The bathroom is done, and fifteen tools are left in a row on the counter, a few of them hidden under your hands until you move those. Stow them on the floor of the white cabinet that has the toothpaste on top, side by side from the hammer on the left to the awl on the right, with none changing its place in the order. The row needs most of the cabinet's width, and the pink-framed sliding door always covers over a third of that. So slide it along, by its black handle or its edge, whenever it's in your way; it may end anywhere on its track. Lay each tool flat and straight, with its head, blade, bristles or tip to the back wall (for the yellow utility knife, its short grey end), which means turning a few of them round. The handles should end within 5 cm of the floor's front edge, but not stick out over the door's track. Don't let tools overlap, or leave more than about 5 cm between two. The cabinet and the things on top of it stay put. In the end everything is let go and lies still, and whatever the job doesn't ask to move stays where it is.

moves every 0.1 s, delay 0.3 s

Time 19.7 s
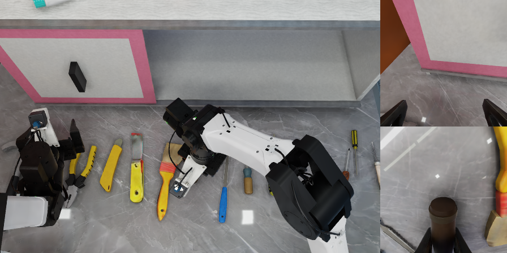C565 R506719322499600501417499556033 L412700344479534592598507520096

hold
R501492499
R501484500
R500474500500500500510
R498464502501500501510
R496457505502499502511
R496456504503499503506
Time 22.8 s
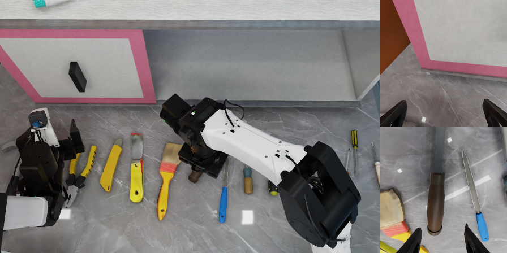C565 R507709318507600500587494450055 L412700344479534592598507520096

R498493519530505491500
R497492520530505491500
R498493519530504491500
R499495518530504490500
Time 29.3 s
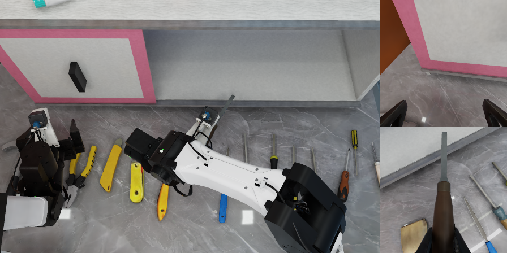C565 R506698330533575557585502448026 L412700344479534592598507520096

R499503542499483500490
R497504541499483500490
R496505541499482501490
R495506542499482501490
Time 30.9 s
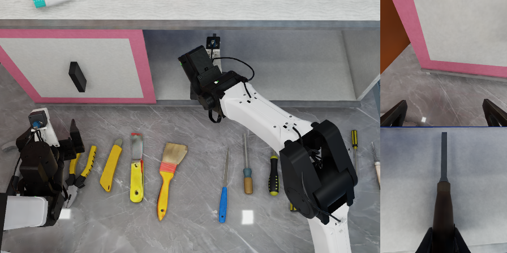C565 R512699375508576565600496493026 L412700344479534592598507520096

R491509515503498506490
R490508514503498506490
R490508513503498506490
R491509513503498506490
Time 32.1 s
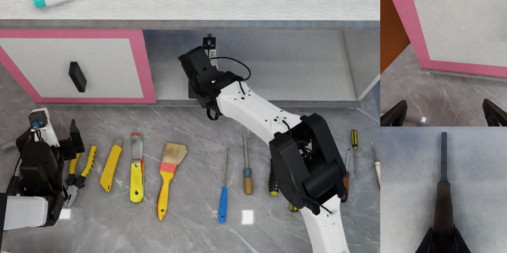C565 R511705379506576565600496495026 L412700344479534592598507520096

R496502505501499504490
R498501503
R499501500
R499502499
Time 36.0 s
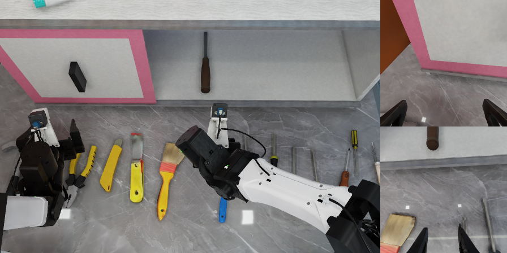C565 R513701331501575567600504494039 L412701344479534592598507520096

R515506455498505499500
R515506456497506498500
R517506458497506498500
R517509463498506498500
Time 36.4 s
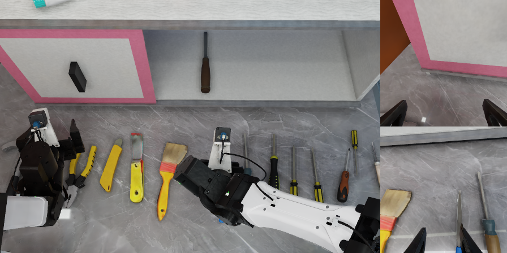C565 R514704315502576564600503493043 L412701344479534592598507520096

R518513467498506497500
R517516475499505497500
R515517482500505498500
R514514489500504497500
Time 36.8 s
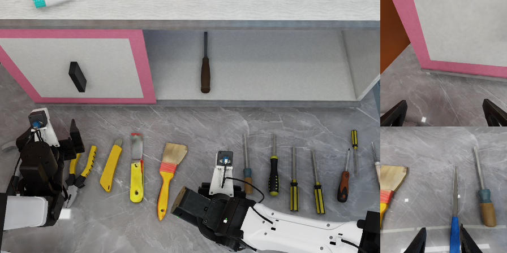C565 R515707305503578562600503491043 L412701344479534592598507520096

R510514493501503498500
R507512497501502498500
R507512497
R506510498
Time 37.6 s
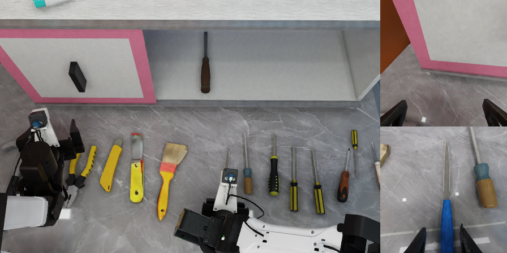C565 R518715298506579561599503487043 L412701344479534592598507520096

R507507499
R507504499
R507502498
R508501498501500497500
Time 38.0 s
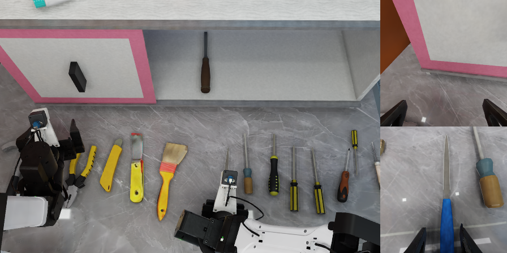C565 R518718298506579561599503487043 L412701344479534592598507520096

R508501498501500497500
R509501498501500496500
R507500499501500497500
R506500499
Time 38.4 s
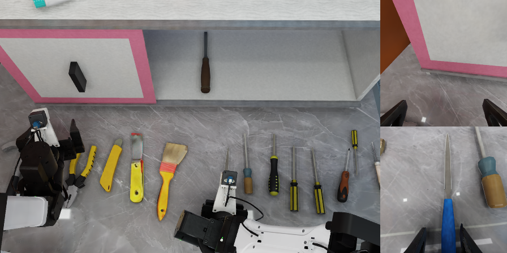C565 R518718298505579561599503487043 L412701344479534592598507520096

R504500499
R503500499
R502500499
hold
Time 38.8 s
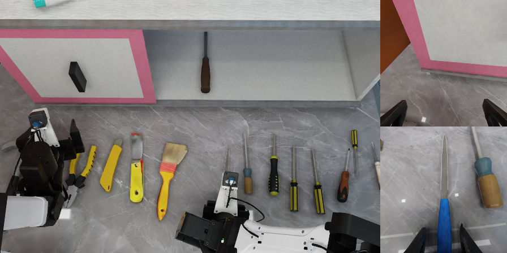C565 R519719298507578562599502487043 L412701344479534592598507520096

hold
hold
hold
hold
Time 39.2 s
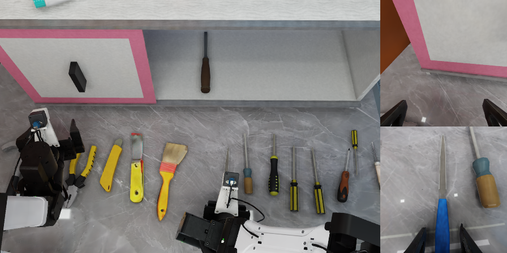C565 R519719298507578562599501487043 L412701344479534592598507520096

R499500499499500500460
R500500499499500500460
R500500499499500500477
R499500499499500500484
R499500499499500500484
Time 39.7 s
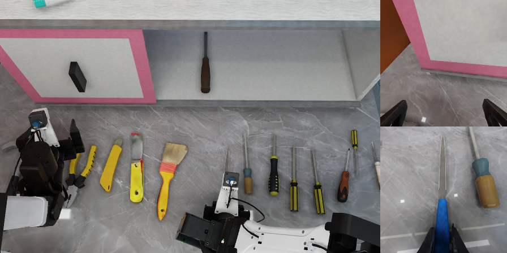C565 R519719298508578562599501487020 L412701344479534592598507520096

R499500499499500500484
R499492500
R499484500
R498473502
R494464505501500503490
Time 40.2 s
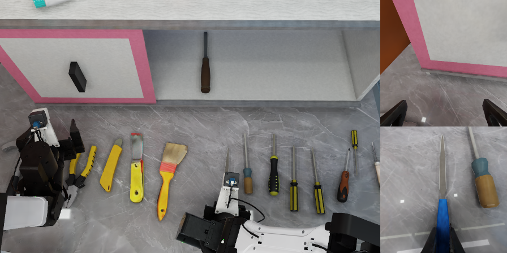C565 R520719298508578562599500486017 L412701344479534592598507520096

R494461510501500503490
R496462512
R499465518
R500467521
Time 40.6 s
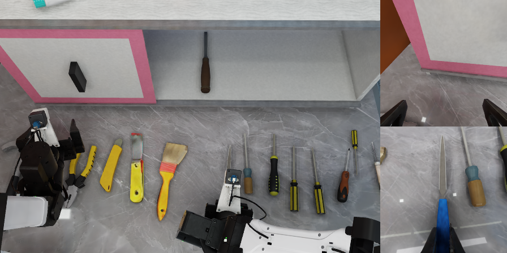C565 R520712298508578562599501487017 L412701344479534592598507520096

R499477516
R497486510
R495493504
R495495504
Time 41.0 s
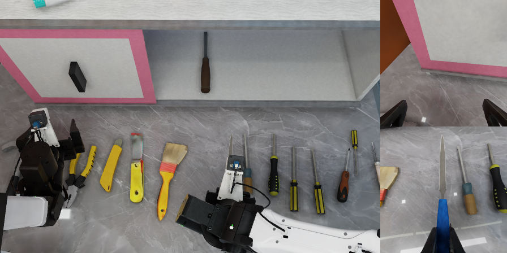C565 R520702302508578562599501485017 L412701344479534592598507520096

R493494505502499503490
R493494506502499503490
R493494505502500503490
R493494505502500503490
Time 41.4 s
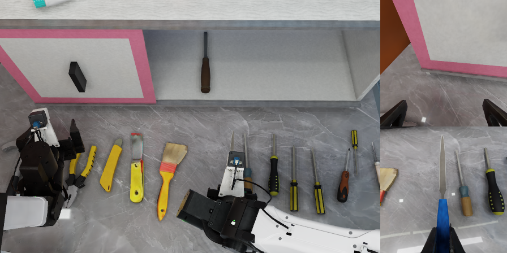C565 R521701303510579561599498486017 L412701344479534592598507520096

R494495504502500503490
R497498503
hold
hold
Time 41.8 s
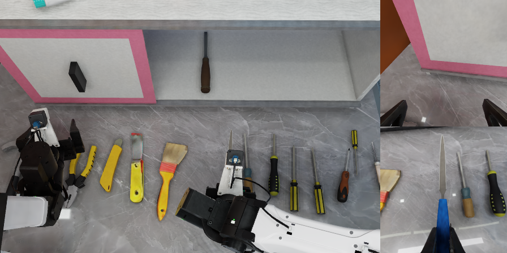C565 R520699304508578562599499487017 L412701344479534592598507520096

hold
hold
hold
R502500510
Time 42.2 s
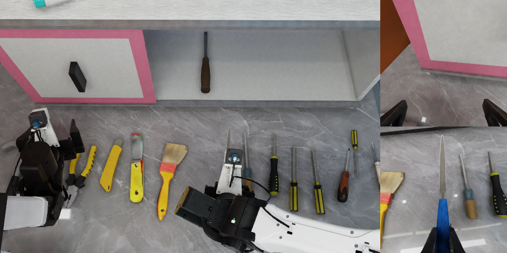C565 R519699304507578562599501487017 L412701344479534592598507520096

R502500521
R501500533500499500490
R497501539499497500490
R493502542499495500490
R490504542498493499490
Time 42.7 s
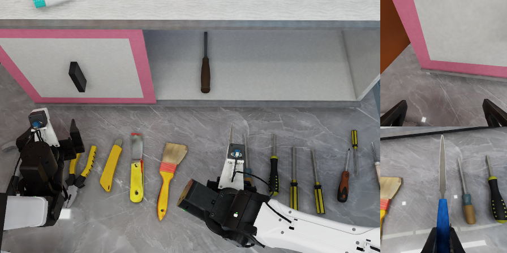C565 R521698308508577563599501485017 L412701344479534592598507520096

R490505542498493499490
R489504542499493500490
R490504543499493500490
R490504543499493501490
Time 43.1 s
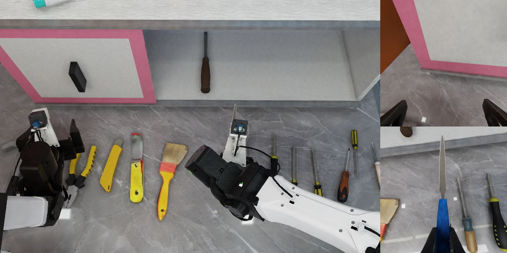C565 R522698322509577563599501485017 L412701344479534592598507520096

R489504543499493501490
R489504543499493501490
R489505543499493501490
R490505544499494501490
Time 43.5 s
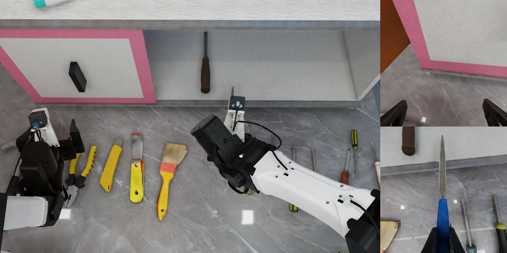C565 R523698337508577563599500487017 L412701344479534592598507520096

R491506544499494501490
R491506544499494501490
R491507543498494501490
R491507543498494501490
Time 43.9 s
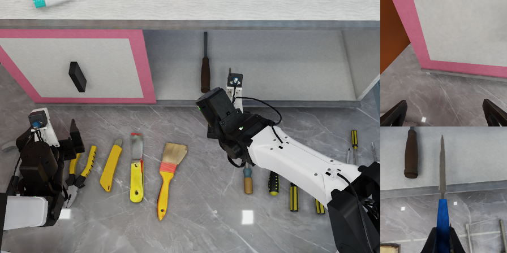C565 R522697349506577563599500490017 L412701344479534592598507520096

R491508542498494500490
R493510539497495500490
R494514534496495499490
R495516530496495499490
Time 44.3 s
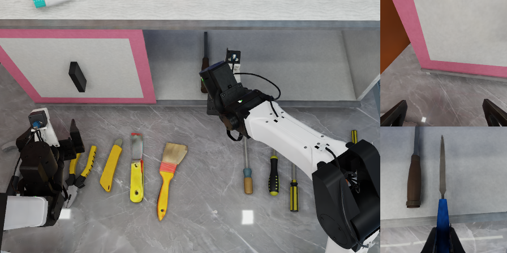C565 R522696366504576565600501492017 L412701344479534592598507520096

R495517518496495499490
R495521514496495500490
R494523512496496500490
R494522512496497501490
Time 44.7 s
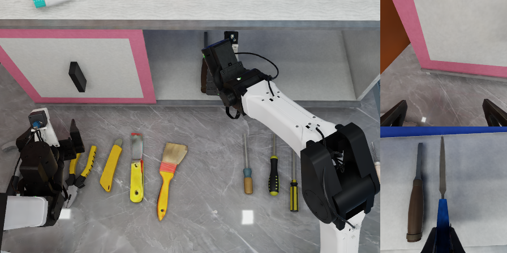C565 R521696378503576565600501494017 L412701344479534592598507520096

R494524510497498501490
R495523507497498501490
R494522506497498501490
R493521507498498501490
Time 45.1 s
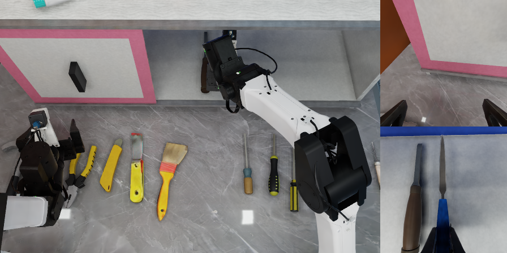C565 R522699381503577564600500496017 L412701344479534592598507520096

R493519508
R493519507
R493519507500498502490
R494517507500498503490
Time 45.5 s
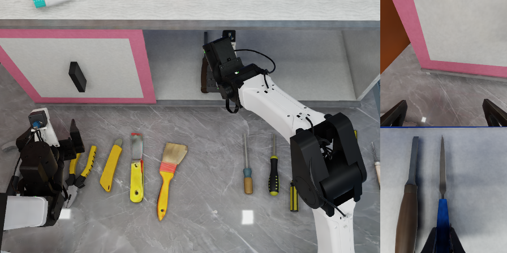C565 R522702381504578562600499496017 L412701344479534592598507520096

R494515506500498503490
R494515504
R494516502
R494517501
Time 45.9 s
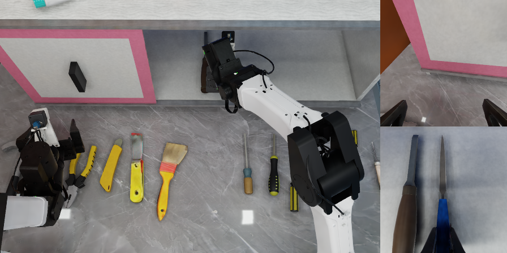C565 R521704382503578563600499496017 L412701344479534592598507520096

R495518501
R496516500
R497511499
R499505499
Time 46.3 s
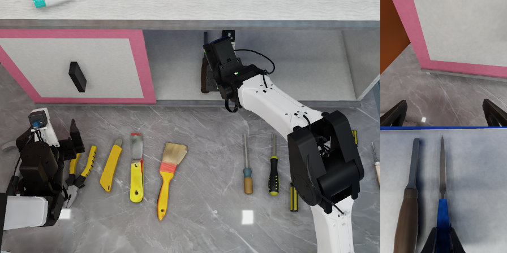C565 R521704383502577564600500497017 L412701344479534592598507520096

R500502499
R501502499
R501502499
R501501499
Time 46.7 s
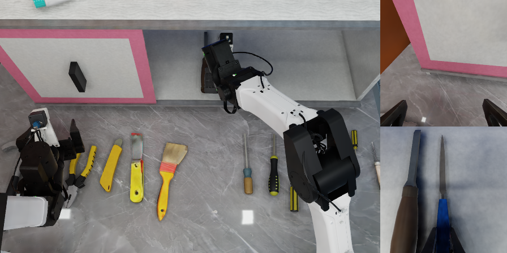C565 R520707383500578563600501498017 L412701344479534592598507520096

R501501499
R501501499
R501501499
R501501499
R501501499
R501501499
R501501499499501499514
R501501499499501499514
R501501499499500499512
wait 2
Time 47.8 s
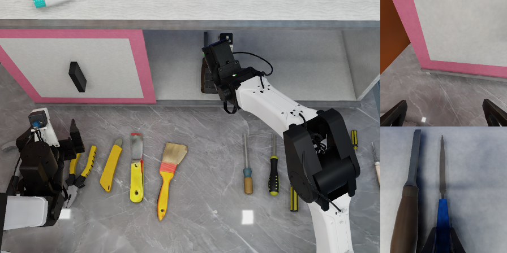C565 R520707383500578563600501498029 L412701344479534592598507520096

hold
R500490500501500500500
R500479500503500501500
R499464500506500503500
R499448500509500505500
R498443487510500505500
R497441474511500505500
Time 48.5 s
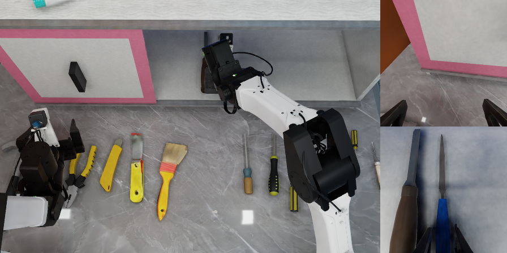C565 R520707383500578563600501498030 L412701344479534592598507520096

R497453477509500505500
R495465474509501505500
R495475471508501504500
R500483462506501503500
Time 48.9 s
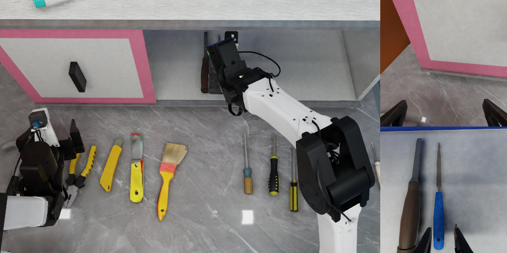C565 R522699378500577564600502498030 L412701344479534592598507520096

R500480463508501504500
R501477467509502505505
R502478469509502505505
R503481469509502505505
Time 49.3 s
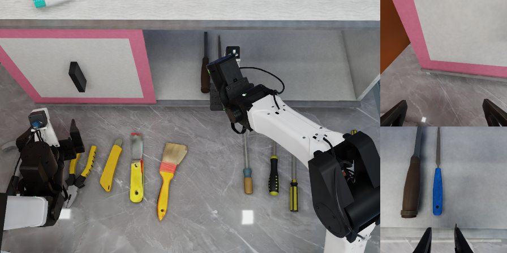C565 R523699365500578563600501499030 L412701344479534592598507520096

R504485468509501504500
R505487468508501504500
R504487469508502504500
R504488470508502505506
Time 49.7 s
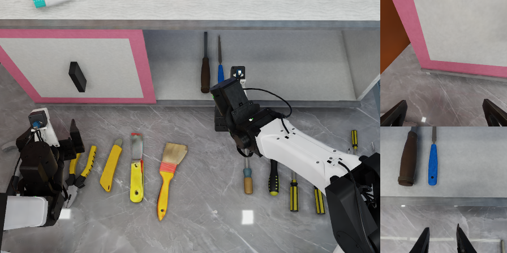C565 R525700352500578563600500499035 L412701344479534592598507520096

R505489469508502505505
R506491468507502505505
R506491468507502504500
R505492468507502504500
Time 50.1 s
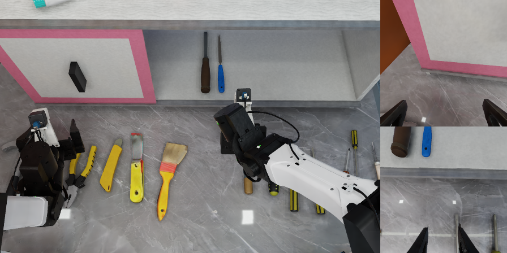C565 R529703339501578563600499500040 L412701344479534592598507520096

R506494467507502504500
R507496468506502504506
R508498469506503504506
R507501473505503503505
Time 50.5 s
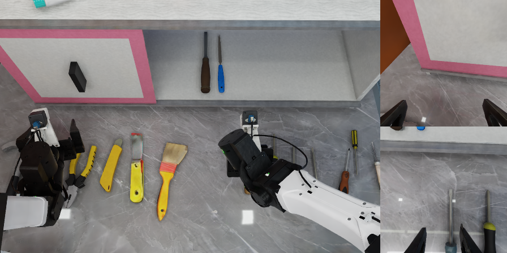C565 R532705327501578563600498501043 L412701344479534592598507520096

R507506476504503503500
R506510483504503503500
R504511488505503503500
R500504496506503504500
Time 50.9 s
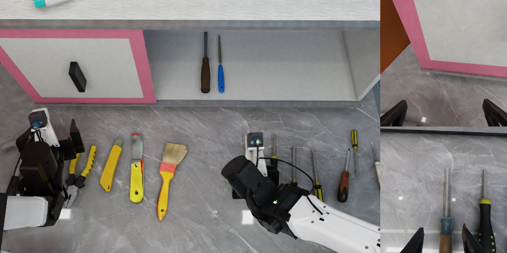C565 R534708316500577563600498502050 L412701344479534592598507520096

R496501502507503505500
R495501504506503505500
R496504503506502505500
R496502503505501504500
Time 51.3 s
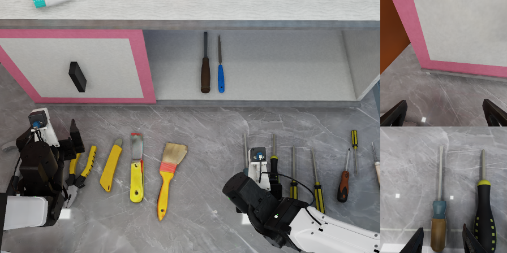C565 R536714310502578562600497501050 L412701344479534592598507520096

R496501504505501504500
R495500505505501504500
R496502504505501504500
R497502503505501504500
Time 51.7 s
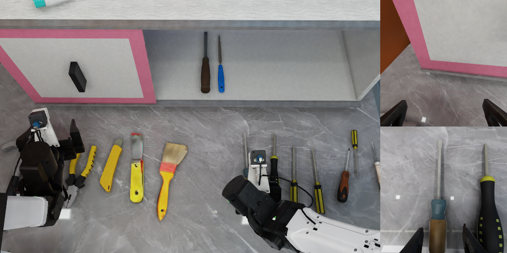C565 R536717310502578563600497500050 L412701344479534592598507520096

R497498504505501504500
R497497503504501503500
R498496502504501503500
R498496501503501502500
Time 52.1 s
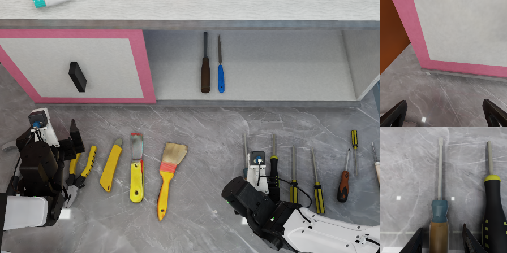C565 R536719311502577564600498500050 L412701344479534592598507520096

R499496501503501502500
R499496501503501502500
R499496501503501502500
R499496501503501502500
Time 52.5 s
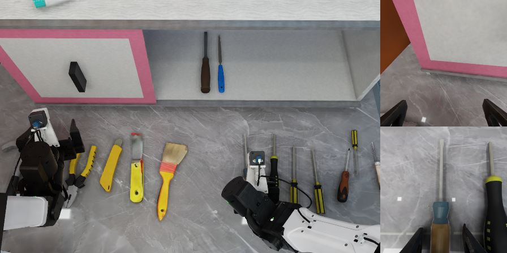C565 R536719311501577564600499500050 L412701344479534592598507520096

R499496501
R499496502
R498497502
R498498502
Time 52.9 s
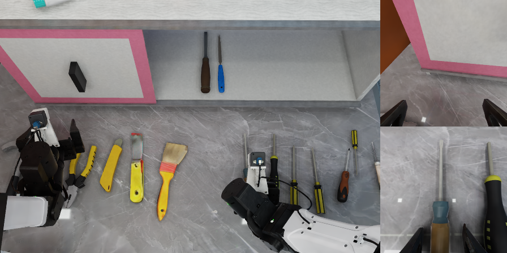C565 R536719311501576565600499499050 L412701344479534592598507520096

hold
hold
hold
R500500500500499500460
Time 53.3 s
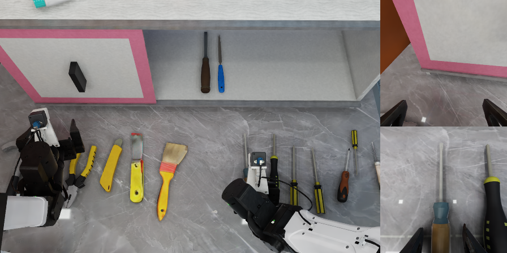C565 R536718311501575566600501498050 L412701344479534592598507520096

R500500500500499500460
R500500500500499500474
R500500499499500500487
R500500499499500500487
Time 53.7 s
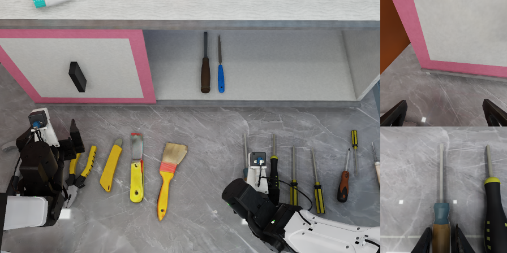C565 R535718311500574567600501498026 L412701344479534592598507520096

R500500500499500500487
R500492500
R501484499
R499473501
R498466504
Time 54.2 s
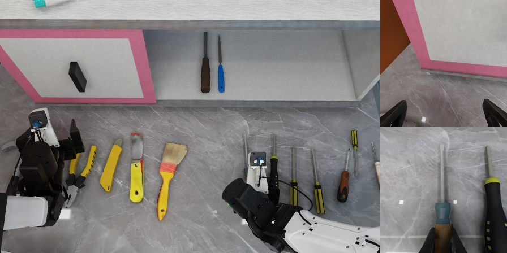C565 R536718311500574567600501498020 L412701344479534592598507520096

R498465507
R501468509498500498490
R503472512497500497490
R502473515497499497490
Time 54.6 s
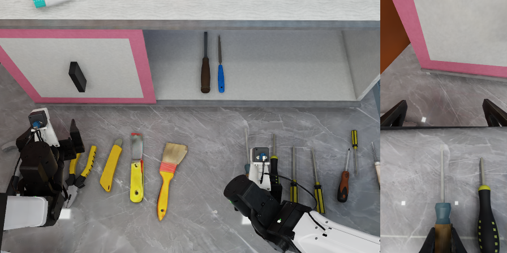C565 R535709312499573568600503498020 L412701344479534592598507520096

R500482511497499498490
R499490505497498498490
R499498500497498498490
R499499499497498499490
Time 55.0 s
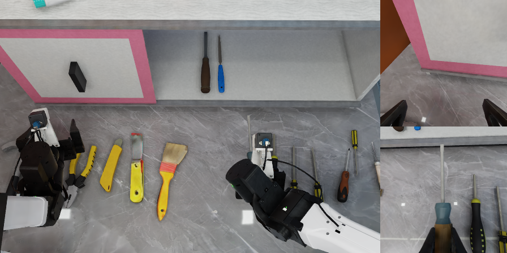C565 R535700317501573568600502497020 L412701344479534592598507520096

R498498501
R497497502
R497496503
R497497502
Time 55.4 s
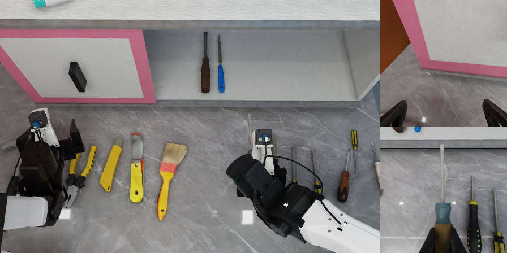C565 R536699317501574567600500498020 L412701344479534592598507520096

hold
hold
hold
hold
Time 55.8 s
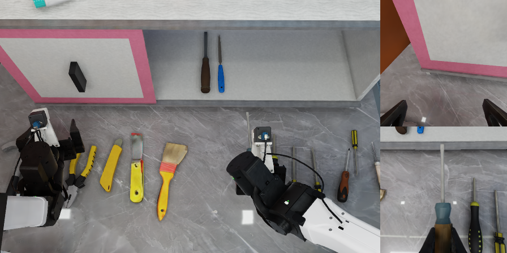C565 R535698317500575567600501499020 L412701344479534592598507520096

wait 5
R499500511
R498499521
R496498533
R492495540502499502490
R490494543503498502490
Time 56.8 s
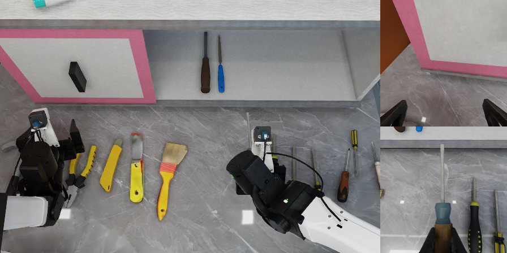C565 R536699318501576565600500498020 L412701344479534592598507520096

R489494544503498503490
R489495543503498502490
R489495543503498502490
R489495543503497502490
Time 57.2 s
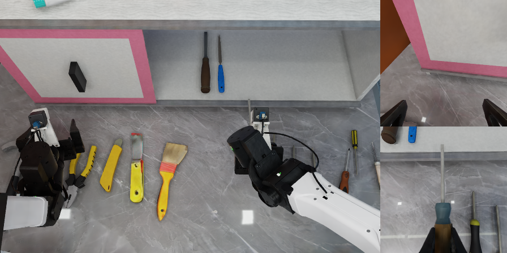C565 R536699330504576564600498496020 L412701344479534592598507520096

R490495543503497502490
R490495543503498502490
R490495543503498502490
R490496543502498502490
